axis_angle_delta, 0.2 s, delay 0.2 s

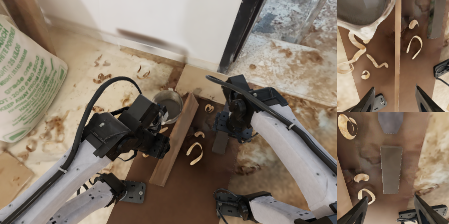R 236 -148 95, -1 -1 -100, -23 -97 1, 72. L 159 80 138, 6 -33 -94, -28 -91 30, 59. Camera 72 6 683, 35 10 -93, 11 -99 -6

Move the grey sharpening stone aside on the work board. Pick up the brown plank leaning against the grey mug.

right position: 0.0 0.1 -0.1; rotation: 0.52 0.60 -0.61 0.4; gripper: 7.2
left position: -0.2 -0.3 0.1; rotation: -0.89 -0.03 -0.46 1.1; gripper: 5.8
